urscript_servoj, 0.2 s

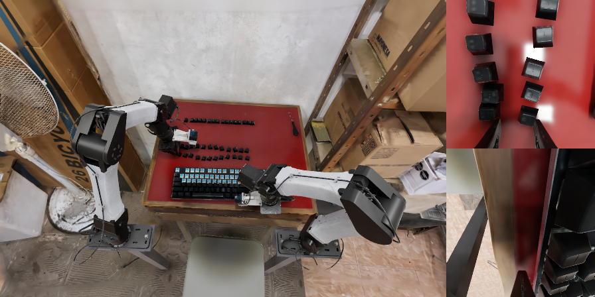R joints 54 80 36 -51 12 -35, 129 -192 19, 12 -19 -97, 99 0 12, 0. L joints -16 115 75 -48 15 74, 340 171 16, -4 -25 -97, -100 1 4, 35. Camera -164 -16 843, 53 0 -85, 3 -100 2
servoj([0.9428, 1.3988, 0.6300, -0.8935, 0.2088, -0.6161]) # right
rq_move(255) # right
servoj([-0.2725, 2.0039, 1.3106, -0.8437, 0.2532, 1.2926]) # left
rq_move(160) # left

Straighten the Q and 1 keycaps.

servoj([-0.3013, 1.9997, 1.3074, -0.8056, 0.2244, 1.2392]) # left
rq_move(162) # left
